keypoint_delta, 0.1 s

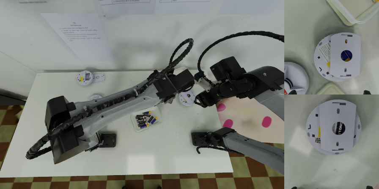R 302 488 154, -7 99 9, 85 1 52, 70. L 100 487 184, 13 92 36, 93 1 -36, 71. Camera 627, 1 94 34, 100 -1 0

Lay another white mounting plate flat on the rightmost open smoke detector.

R500500500504500502496500498 L494499498493501505501499499
